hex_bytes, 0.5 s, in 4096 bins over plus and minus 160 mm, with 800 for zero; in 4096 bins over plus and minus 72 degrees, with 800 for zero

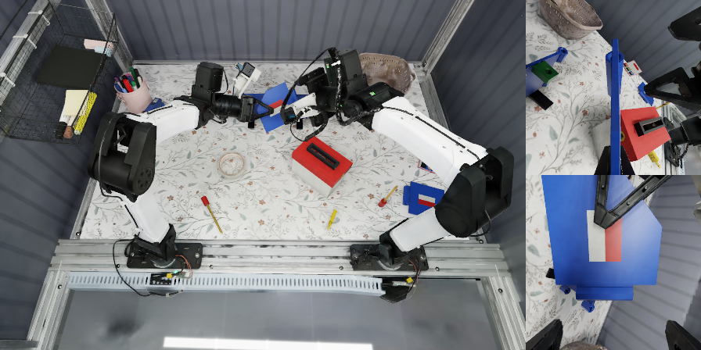R 100 607 560, -45 63 64, -35 -78 52, 79. L 8 656 556, 95 31 11, 29 -63 -72, 4. Camera 840, -1 88 47, 100 1 0

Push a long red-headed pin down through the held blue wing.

8148017608038047FF1DC7FB7FF800800800800FFF
